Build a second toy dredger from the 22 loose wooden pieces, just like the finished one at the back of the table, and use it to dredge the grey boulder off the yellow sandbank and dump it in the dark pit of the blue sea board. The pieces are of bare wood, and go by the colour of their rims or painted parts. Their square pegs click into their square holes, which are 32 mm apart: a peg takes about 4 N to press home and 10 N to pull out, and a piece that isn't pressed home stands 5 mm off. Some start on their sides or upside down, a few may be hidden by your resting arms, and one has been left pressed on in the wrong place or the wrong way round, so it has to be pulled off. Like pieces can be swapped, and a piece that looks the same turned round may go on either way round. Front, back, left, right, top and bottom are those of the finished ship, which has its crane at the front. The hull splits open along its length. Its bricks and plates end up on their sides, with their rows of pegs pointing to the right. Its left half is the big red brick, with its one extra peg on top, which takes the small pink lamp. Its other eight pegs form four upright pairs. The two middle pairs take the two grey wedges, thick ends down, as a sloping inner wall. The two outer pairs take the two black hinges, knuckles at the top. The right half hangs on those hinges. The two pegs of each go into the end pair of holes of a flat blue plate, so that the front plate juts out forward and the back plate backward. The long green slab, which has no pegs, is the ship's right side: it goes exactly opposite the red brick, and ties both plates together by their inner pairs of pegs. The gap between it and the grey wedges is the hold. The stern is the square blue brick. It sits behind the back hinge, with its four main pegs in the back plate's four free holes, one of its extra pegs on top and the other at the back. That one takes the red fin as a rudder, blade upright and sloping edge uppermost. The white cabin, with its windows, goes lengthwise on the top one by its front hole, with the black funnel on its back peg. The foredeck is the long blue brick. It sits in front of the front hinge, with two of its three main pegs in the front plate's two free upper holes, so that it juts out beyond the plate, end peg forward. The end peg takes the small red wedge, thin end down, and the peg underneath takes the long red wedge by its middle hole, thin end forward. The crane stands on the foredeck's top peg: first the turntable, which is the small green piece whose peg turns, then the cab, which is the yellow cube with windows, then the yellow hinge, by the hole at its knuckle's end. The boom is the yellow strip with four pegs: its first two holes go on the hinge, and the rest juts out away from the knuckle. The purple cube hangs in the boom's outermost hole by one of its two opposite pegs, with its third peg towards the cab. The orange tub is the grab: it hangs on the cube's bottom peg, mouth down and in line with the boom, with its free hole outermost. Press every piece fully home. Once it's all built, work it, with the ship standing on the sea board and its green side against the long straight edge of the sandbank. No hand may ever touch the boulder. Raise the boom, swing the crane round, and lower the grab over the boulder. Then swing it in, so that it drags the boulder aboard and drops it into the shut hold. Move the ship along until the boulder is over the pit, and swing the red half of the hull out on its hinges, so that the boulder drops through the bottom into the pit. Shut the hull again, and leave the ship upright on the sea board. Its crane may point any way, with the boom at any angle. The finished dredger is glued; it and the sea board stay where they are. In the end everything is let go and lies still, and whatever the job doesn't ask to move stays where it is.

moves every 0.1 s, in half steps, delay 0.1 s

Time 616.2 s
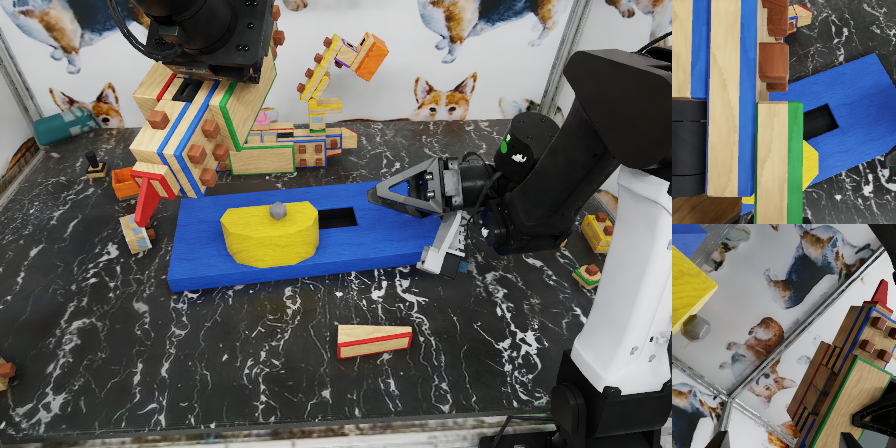C541 R511585362401500487509429430049 L477547364518572567597499476016

L506498503
L506498503
L506498503
L506498503
L506498503
L506498503
L506498503
L506498503
L503500503
L503504503
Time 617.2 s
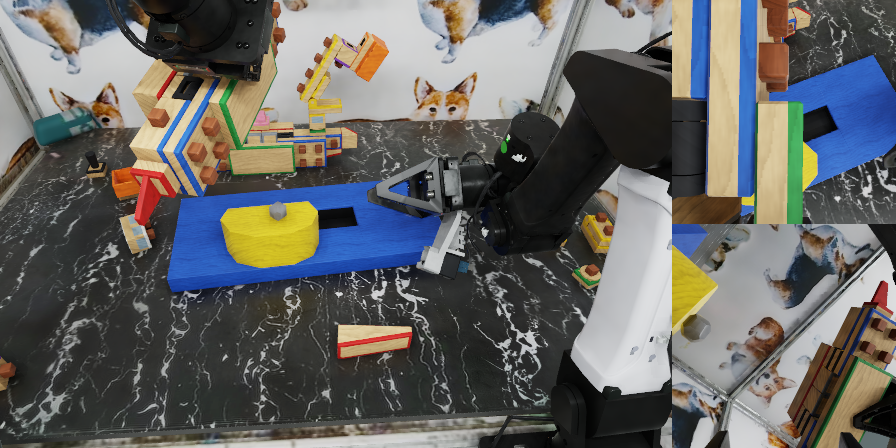C541 R511585362401500487509429430049 L477546364518572567597498475016

L503504500
L503506500
L503506500
L501506501
L501506501
L503506500
L503506500
L503506500
L501506501
L503506500
L503506500
L503506500
L501506501
L501506501
L503506500
L501492504504500499490
L500466511513498493490
L497452514518496490490
L497456511517496491490
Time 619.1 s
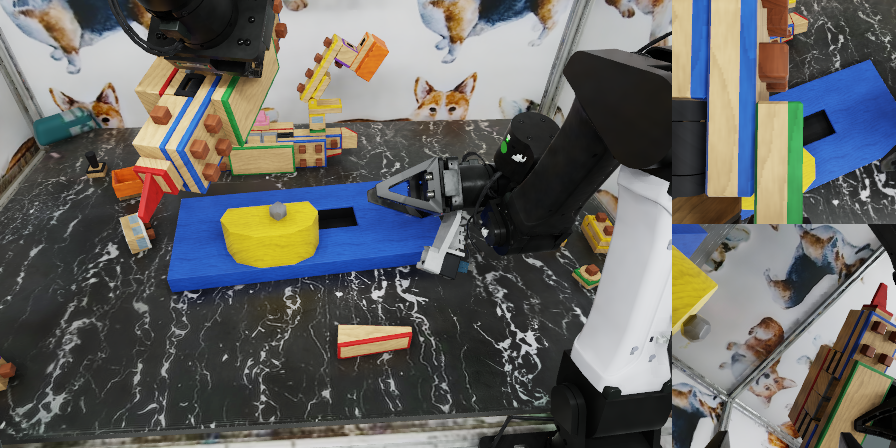C541 R511585362401500487509429430049 L478544365520569569597497475016

L496466507511496494490
L493478502507498496490
L494484500
L496492499
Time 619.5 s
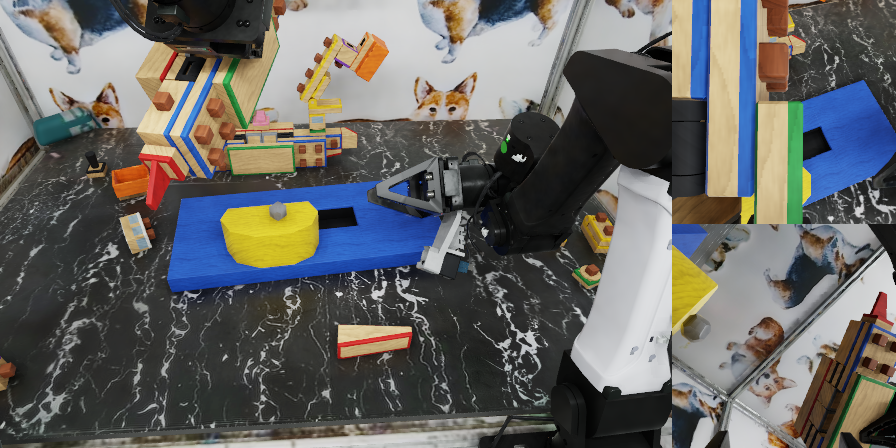C541 R511585362401500487509429430049 L478541366521566572597496476016

L496492499
L496492499
L496492499
L496492499
L496492499
L496492499
L496492499
L496492499
L496492499
L496492499
L496492499
L496492499
L496494499
L497496500
hold
